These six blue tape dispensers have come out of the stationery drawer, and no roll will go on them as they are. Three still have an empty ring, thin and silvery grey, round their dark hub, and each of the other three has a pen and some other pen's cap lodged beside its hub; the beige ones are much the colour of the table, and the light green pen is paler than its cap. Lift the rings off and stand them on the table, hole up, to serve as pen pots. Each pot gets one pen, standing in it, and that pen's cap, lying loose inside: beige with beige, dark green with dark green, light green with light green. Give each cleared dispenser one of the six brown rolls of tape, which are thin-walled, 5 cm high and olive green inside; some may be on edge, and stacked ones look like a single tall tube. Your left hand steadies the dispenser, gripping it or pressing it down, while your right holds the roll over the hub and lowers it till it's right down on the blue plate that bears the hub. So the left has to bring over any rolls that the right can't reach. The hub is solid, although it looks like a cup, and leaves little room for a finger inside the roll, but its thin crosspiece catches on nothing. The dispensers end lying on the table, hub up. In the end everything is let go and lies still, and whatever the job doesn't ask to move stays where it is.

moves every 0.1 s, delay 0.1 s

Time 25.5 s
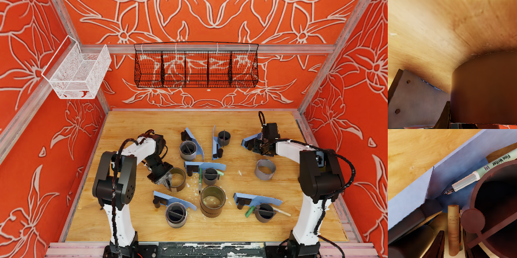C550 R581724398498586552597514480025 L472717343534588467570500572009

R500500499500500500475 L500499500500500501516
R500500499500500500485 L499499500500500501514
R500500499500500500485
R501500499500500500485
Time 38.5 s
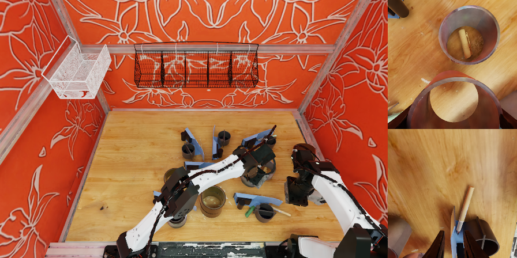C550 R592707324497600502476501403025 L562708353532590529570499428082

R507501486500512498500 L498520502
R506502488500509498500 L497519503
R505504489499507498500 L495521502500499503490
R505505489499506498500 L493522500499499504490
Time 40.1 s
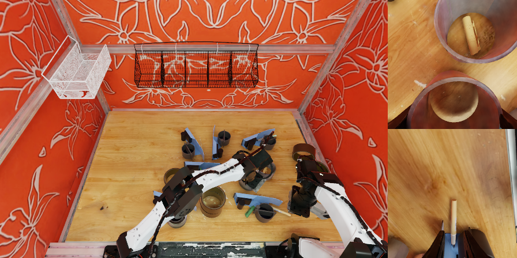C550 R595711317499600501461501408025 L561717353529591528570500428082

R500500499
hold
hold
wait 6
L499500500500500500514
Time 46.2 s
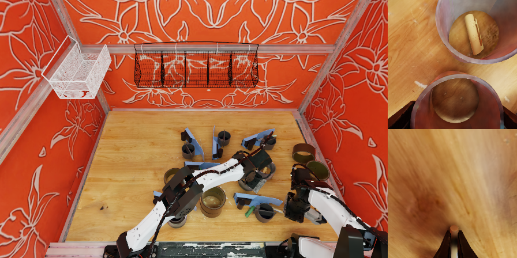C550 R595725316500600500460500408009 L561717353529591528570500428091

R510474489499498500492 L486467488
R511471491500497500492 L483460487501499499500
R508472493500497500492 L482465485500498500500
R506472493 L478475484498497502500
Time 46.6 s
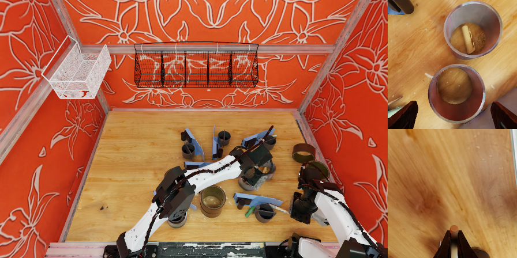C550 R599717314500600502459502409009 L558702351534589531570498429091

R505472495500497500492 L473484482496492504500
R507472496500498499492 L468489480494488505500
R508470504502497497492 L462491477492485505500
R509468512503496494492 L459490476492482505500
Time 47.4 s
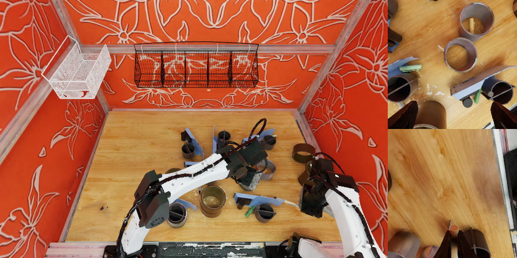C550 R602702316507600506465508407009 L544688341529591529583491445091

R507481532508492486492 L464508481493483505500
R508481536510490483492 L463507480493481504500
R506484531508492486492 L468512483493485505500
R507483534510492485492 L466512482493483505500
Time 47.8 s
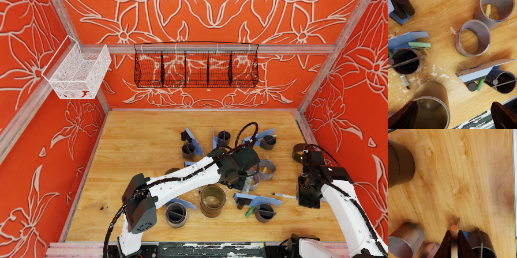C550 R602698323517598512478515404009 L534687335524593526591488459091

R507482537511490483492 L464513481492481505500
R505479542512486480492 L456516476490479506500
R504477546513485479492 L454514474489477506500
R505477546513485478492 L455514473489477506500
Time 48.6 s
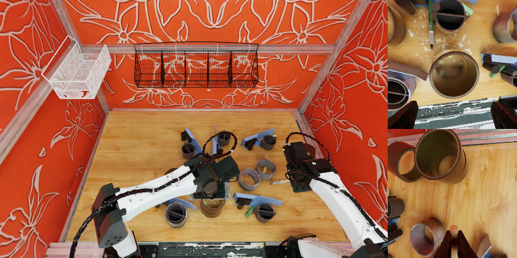C550 R602691342542584536517531407009 L512687321514597519599485502091

R501474548514484478492 L453522469487477506500
R502479538512488483492 L465520477489483506500
R501479537512489483492 L466523477489484507500
R500481538511488483492 L464526477489484507500
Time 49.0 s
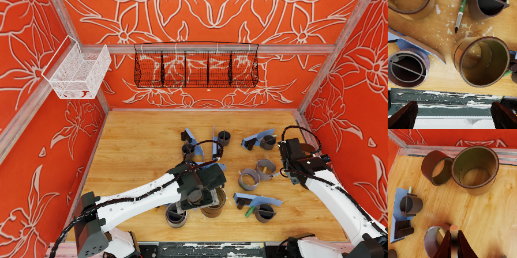C550 R602686352548573549535535413009 L502688314513598514597485521091

R499483534510490485492 L465527478490486507500
R499485536510490485492 L466529482490487507500
R498485535510491486492 L471530486491489507500
R498485535510491487492 L471534488491490508500
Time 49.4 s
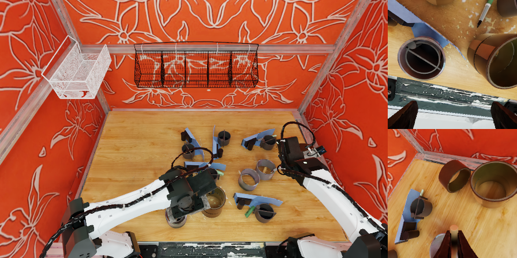C550 R602684359550565556547534419009 L494693310510599509594487532091

R498486529509493490492 L479529490493493506500
R498489525508495492492 L483525494494495506500
R499492522507497494492 L486524496495496506500
R500496520506498495492 L486524497495497507500
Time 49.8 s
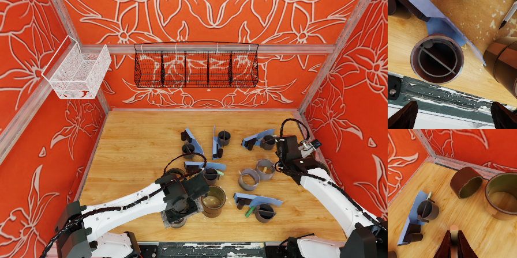C550 R602683365551560562556532424009 L489698308507600506592491539091

R500497517506499496492 L486524497494498507500
R501496515506500496492 L487522497494498507500
R501496515506500497492 L487522496494498507500
R502496515506500497492 L486523495494499508500
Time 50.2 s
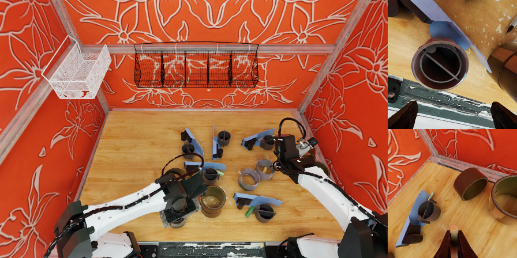C550 R601684368551558564559531425009 L488701309507600505590492542091

R502497515506500497492 L485524495494500508500
R501496513506500497492 L486522495494500508500
R501494511506500498492 L488519494495500507500
R501493509506501498492 L490517494495501507500
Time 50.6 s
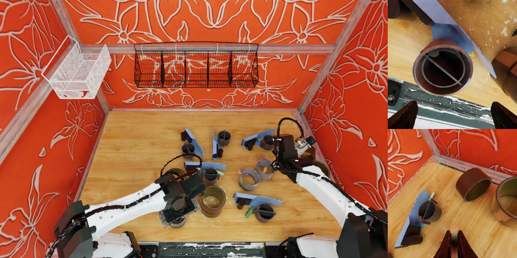C550 R601685369551557564560530426009 L486703310506600505590492543091

R501492509506501499492 L489516493495501507500
R502493508506501499492 L489516493495501508500
R502493508506501499492 L489516493494501508500
R501494507505501499492 L490514494495501507500
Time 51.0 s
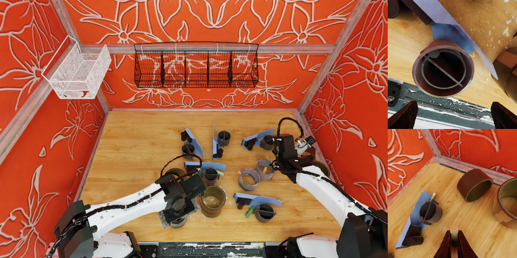C550 R601685370551556566561531427009 L486705309504600503590495543091

R501495506504501499492 L492508495497500504500
R501496504 L495503497
R501497502 L497500498
L498499499
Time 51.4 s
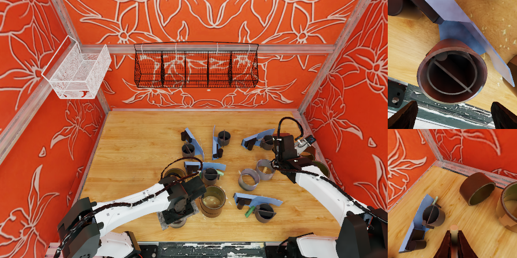C550 R601684372552553567560533427009 L484707308500600501591499542091

L498499499
L498499499
hold
hold
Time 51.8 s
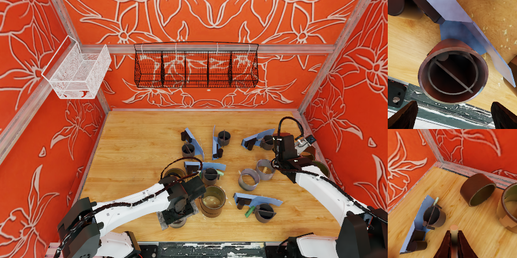C550 R601683372552553567560533427009 L484707308500600501591500543091

hold
hold
hold
hold
hold
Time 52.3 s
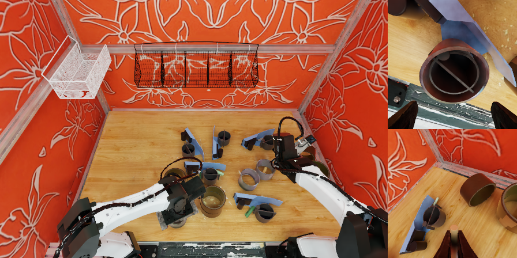C550 R601683372552553567560533427009 L484707308500600501591500543091

hold
R497507501501501500492 L500508502499500502500
R495513503503501501492 L500515504499501504500
R492522502503501501492 L500521505499501504500
R489528502503501501492 L501524505500502503500
R486526502503501501492 L501519509
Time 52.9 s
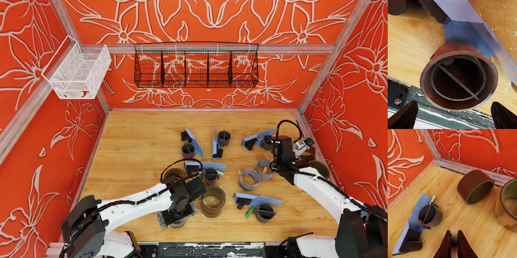C550 R601690371553553566560531426009 L482712308496600498590505543091

R486522502504501502492 L501513512
R489515502505501502492 L501510514
R491512502505501502492 L500509512
R492509502504501502492 L500508511
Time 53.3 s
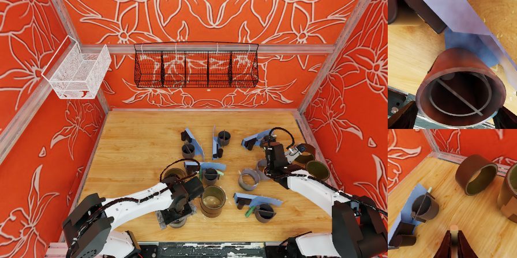C550 R598697370552554566561531427009 L481714310497600498590504543091

R492508503503501501492 L500508510
R493508501 L500507509501502501500
R494510500 L500507508
R496512498 L499507508501501502500
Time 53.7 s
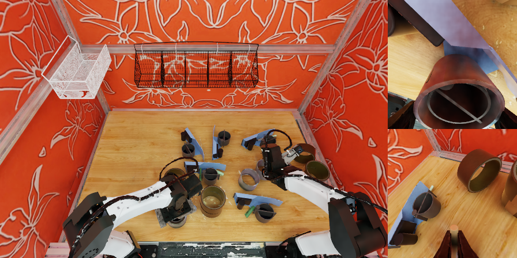C550 R596700370552553567561532427009 L481715311497600498590504543091

R495511498500501500492 L499507508
R495507499 L499507507
R495503501 L500506506
R497502501 L501505505
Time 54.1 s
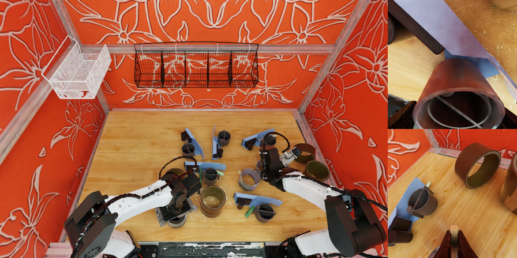C550 R596702370553553566561531427009 L480716312496600498590504543091

R497501501 L501505505
R497501501 L501505505
R497501500 L501505505
R497501500 L501504504
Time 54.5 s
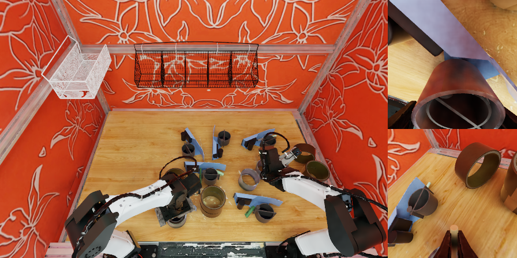C550 R595702370553553566560531427009 L480717313496600498590505543091

L500502503
hold
hold
hold
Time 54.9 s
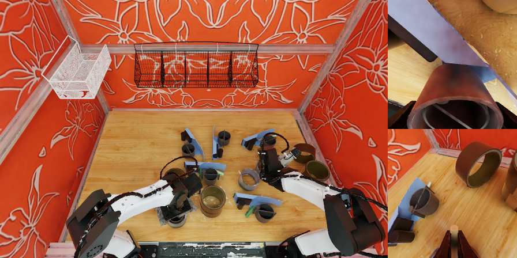C550 R595702370553553567560532427009 L480717314495600499591504542091

hold
hold
R500500500500499500514 L500500499499500500460
R500501500499499500512 L500500500499500500460
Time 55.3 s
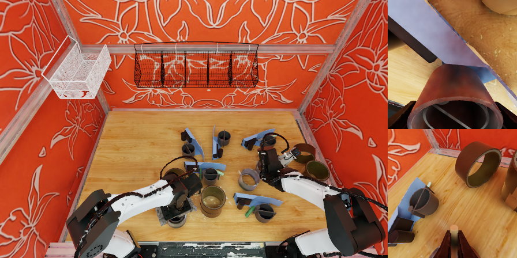C550 R595703370553553567560532427010 L480717314495600500591505542086

R500500500499499500510 L500500500499500500460
L500500500499499500460
L500500499499499500460
L500499499
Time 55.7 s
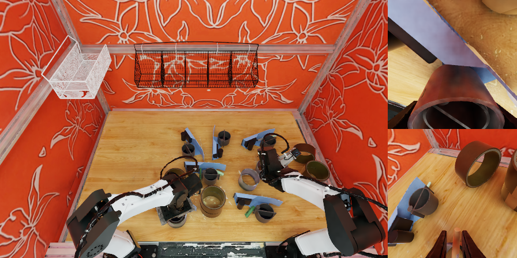C550 R595703370553553566560532427020 L480717314495600499591505542085

L500499499
L500499499
L497487496
L493475493499500502490
R500501499 L493462493500500501490
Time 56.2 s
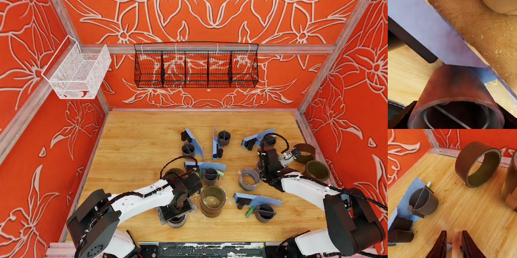C550 R595703370553553566560532427020 L480716313494600498591506542085

R501502497498500500500 L495453494501500499490
R501491492 L495452494
R501480487 L495456494501501499490
R500465485501501501500 L495461504501501499490
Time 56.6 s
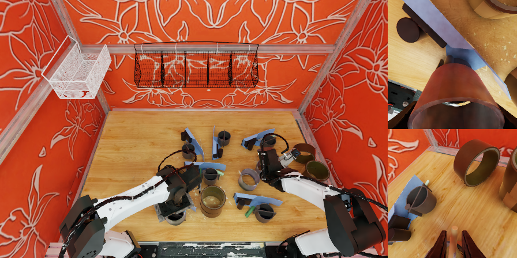C550 R596702368553555565561529426020 L480703313496600500591503542085

R498456486504502502500 L495463514502501498490
R490464484501501503500 L493472527502500498490
R486476479498500503500 L491483535502499499490
R486486477495501502500 L491493534501500500490
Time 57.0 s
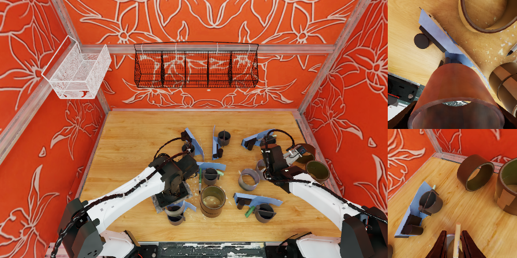C550 R592690364549555568561533428020 L478694321499600502589501546085

R482492474492500502500 L491495536502500500490
R478493473491499502500 L492494540503499499490
R474494471490498503500 L492493545504498498490
R485497478492500502500 L496494532504500498490
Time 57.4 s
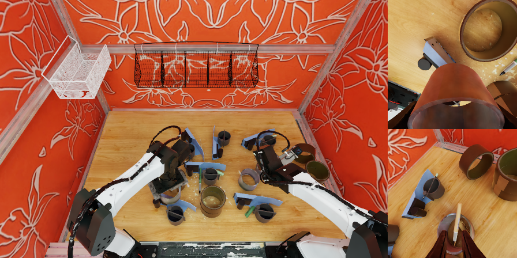C550 R583688358544562565565529429020 L474695333497600499586503552085

R483500477490499503505 L497494533504500498490
R478503476488497503505 L496493537505498498490
R468503473485494505500 L494492546505496498490
R467504472484494505509 L492494548504495498490
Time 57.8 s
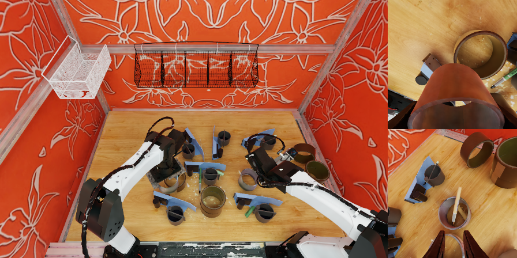C550 R577687353540567562567525430024 L471695342498600500584502555085

R469506471483495505509 L492493548504496498490
R470507471482495504505 L492493547504496498490
R471507471482494504505 L492493545504496498490
R472506471482494503505 L493493544503496499490
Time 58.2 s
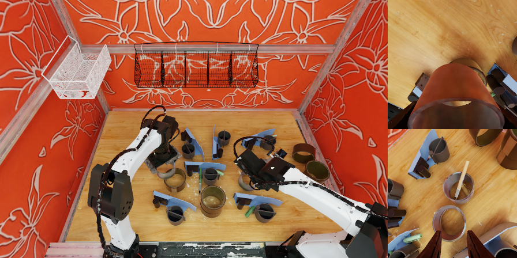C550 R565687346530578555572519433034 L468695358498600501579500562085

R473505470482494503500 L493493543503496499490
R482504477486497502500 L496494530502498499490
R481505476486497502500 L496502526503498499490
R477505473484496502500 L496509526503498499490
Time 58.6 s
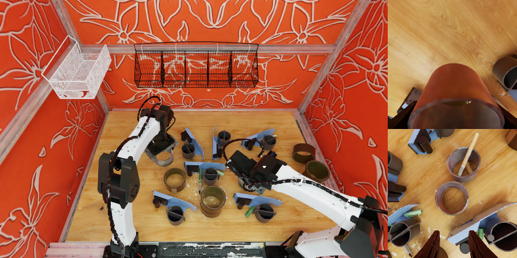C550 R556688339522586545577513437037 L465696371499600503574499567085

R471504471483494503500 L496514533503497498490
R468504470483494503495 L499522531504497498490
R468504468482494503495 L502526524504498498490
R468504468483494502500 L505527515504499498490
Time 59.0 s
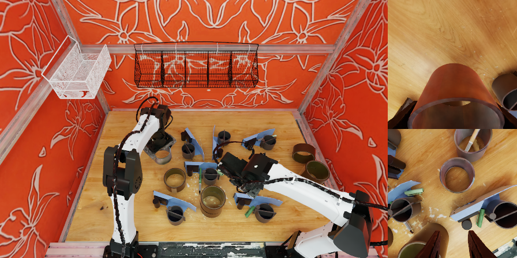C550 R544688333514593534582509443033 L462703378498600501572500570085

R470506469484495502500 L506526509503500498490
R474507471486496501500 L505524507502500499490
R478507475488497500500 L505519507
R481505479490498500500 L505514507502500499490
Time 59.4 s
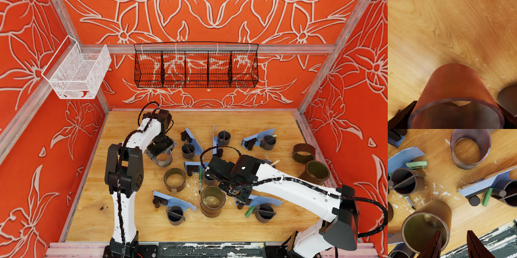C550 R534689326508597524586505449033 L462712378498600500572501570085

R489504484492500499500 L504509506
R493506487494501498500 L504507505
R495508488495501498500 L504506504
R495509489495500497500 L504506502
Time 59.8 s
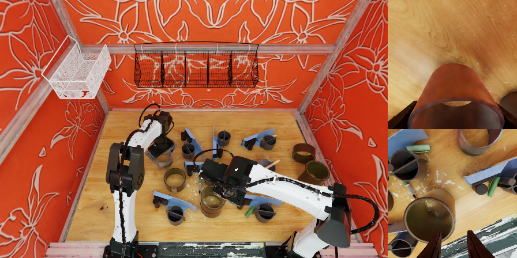C550 R530690323507598520586504450033 L462714379498600500572501570085

R495508490496500497500 L503505502
R495508491496501498500 L503505503501500499490
R494508491497501498500 L504504503
R493508492497501499500 L504504503
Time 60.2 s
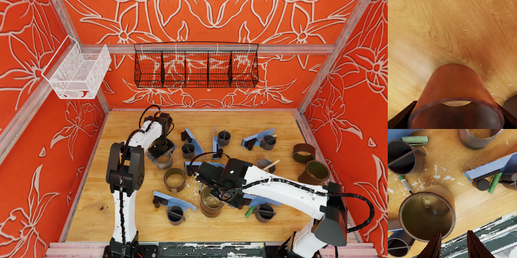C550 R528692321507598517587502451033 L462716378498600499572502570085

R495507493497501498500 L504503503
R497506494497501498500 L504502503
R500504495498502498500 L503502502
R500502495 L503501503
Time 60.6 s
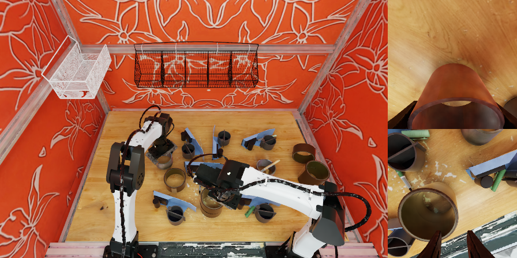C550 R527693320507598517587502452033 L462716379498600500572502570085

R500502495498502498500 L503502502
R501502495498501498500 L503501502
R501502496 L503501501
R502501497 L502499501
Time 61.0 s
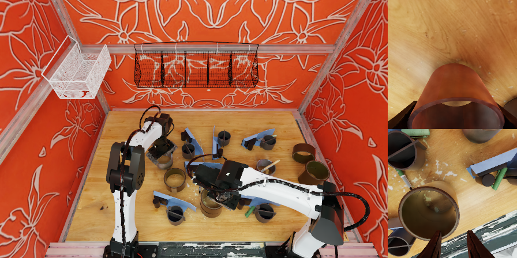C550 R526693320507598516587502451033 L463717379499600500571501570085

R502500498 L502499501
R502500499
hold
hold
